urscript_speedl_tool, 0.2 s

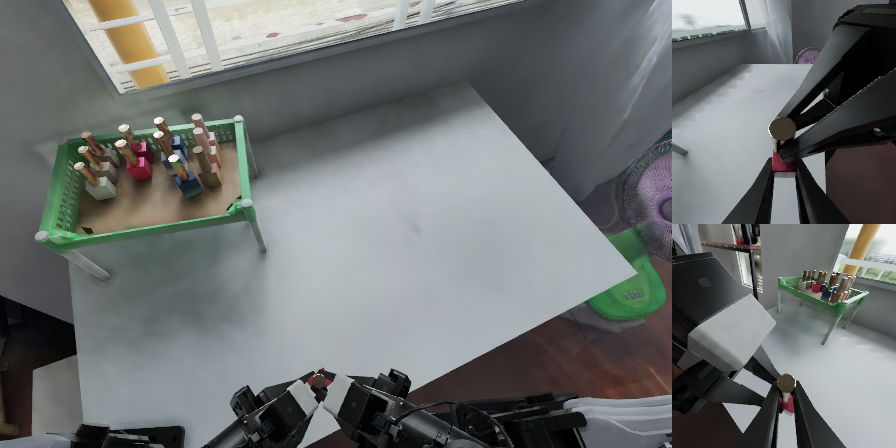R -1 458 34, -84 29 47, 46 -9 88, 15. L -17 500 33, 72 32 62, 63 8 -77, 22. Camera 622, 2 87 49, 100 -3 0

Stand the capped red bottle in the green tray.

speedl(in_tool([-0.023, -0.019, -0.005, 0.16, -0.03, -0.11]), a=5) # right
rq_move(255) # right
speedl(in_tool([-0.036, 0.015, -0.006, -0.16, -0.04, 0.09]), a=5) # left
rq_move(255) # left
